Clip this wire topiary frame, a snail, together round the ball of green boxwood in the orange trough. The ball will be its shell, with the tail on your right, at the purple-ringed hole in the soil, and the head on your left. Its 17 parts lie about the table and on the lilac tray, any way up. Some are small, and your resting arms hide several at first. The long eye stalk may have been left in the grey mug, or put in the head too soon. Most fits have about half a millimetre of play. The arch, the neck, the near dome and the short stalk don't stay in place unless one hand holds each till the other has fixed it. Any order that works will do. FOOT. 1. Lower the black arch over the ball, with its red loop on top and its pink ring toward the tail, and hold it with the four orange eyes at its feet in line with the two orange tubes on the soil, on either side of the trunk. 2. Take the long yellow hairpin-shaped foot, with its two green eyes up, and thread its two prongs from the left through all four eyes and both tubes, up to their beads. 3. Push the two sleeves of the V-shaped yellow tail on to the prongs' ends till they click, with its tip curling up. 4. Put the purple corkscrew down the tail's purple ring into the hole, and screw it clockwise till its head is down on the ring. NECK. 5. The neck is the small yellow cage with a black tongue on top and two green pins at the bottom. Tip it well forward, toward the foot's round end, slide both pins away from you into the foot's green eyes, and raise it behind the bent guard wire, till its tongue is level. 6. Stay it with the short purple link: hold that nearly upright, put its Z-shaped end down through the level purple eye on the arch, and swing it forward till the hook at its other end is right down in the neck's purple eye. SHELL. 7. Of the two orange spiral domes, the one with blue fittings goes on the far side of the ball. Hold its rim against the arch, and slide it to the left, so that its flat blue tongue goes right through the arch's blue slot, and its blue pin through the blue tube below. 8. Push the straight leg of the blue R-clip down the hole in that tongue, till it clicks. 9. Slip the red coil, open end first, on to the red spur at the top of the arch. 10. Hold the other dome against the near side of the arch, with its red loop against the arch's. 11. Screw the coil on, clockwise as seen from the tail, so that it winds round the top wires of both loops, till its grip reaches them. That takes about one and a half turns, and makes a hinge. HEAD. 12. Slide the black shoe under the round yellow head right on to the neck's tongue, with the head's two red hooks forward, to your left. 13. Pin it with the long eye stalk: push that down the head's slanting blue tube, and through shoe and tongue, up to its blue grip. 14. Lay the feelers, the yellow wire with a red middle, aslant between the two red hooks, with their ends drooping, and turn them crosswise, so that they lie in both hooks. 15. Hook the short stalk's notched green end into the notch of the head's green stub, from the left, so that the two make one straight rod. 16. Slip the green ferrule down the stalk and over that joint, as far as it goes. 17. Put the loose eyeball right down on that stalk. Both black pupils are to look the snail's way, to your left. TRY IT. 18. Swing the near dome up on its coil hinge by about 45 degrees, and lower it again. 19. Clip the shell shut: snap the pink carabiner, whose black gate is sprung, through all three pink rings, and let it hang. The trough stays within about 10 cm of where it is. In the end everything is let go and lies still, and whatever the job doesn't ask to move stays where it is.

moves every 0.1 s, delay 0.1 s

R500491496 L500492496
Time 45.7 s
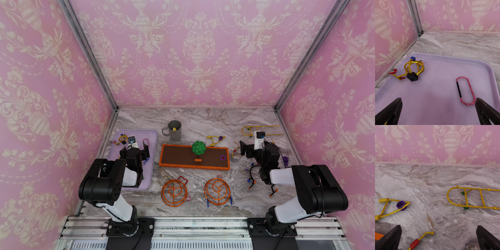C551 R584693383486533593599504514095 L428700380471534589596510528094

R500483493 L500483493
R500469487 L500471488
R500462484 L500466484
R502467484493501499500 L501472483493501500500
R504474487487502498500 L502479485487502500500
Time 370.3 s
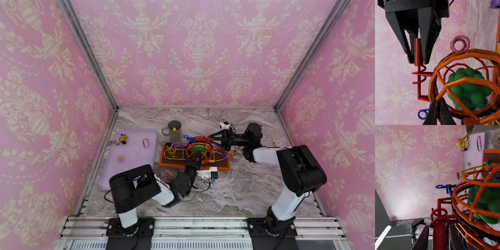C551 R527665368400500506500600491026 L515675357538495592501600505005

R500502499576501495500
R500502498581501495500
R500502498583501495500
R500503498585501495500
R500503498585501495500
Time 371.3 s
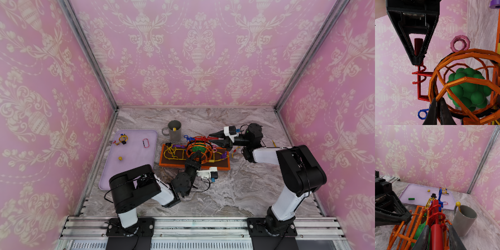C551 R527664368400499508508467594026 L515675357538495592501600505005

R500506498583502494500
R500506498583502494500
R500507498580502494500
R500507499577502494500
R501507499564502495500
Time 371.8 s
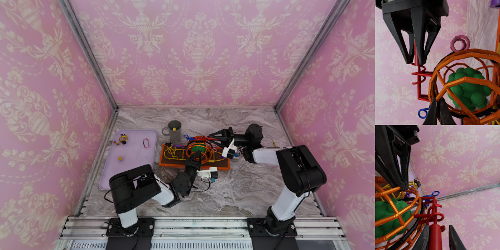C551 R527664368400498507504404527026 L514675357538495592501600505005

R501506499552502495500
R501506499538502496500
R501506499529502497500
R501506499517501498500
R501506499508501499500
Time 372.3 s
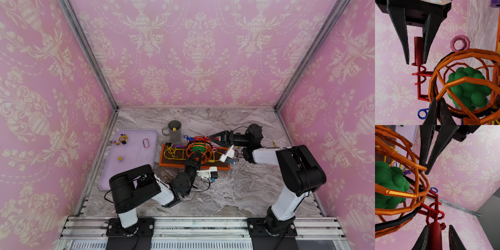C551 R527664368400497508499409458026 L514675357538495592501600505005

R501505499
R501506499
R500507499496500499500
R500507499496500499500
R500506499496500499500
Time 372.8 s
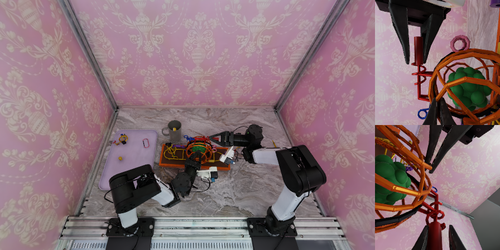C551 R527664368400497508499413451026 L514675357538495592501600505005

R500505499496500499500
R500504500496500499500
R500503500
hold
hold
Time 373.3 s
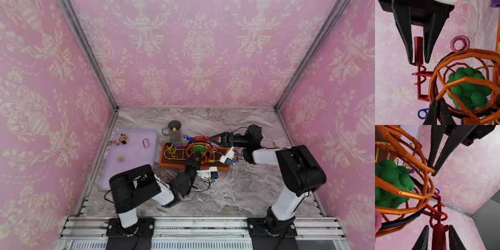C551 R527665367400498508498412453026 L514675357538495592501600505005

hold
hold
hold
R500499500501500500474
R500499500501500500474
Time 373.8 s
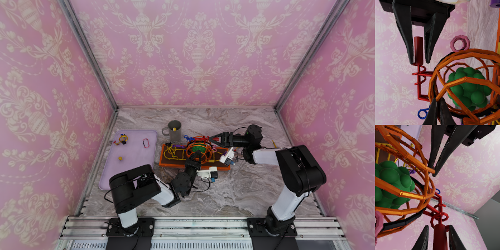C551 R527666367400499508498411454020 L514675357538495592501600505005

R500499500500500500486
R500499500500500500486
R500499500500500500486
R502499501488501501490
R504499502477501501490
R504499501458501502490
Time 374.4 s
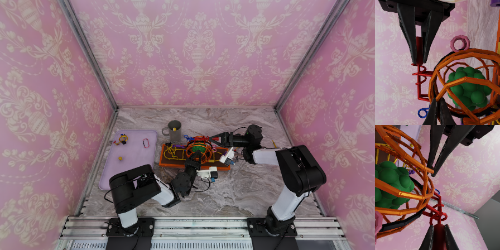C551 R527666367400498508498410457014 L514675357538495593501600505005

R503499500444500502490
R500499499433500503490
R499499499426499504490
R499499500422499504490
R499499501420499504490
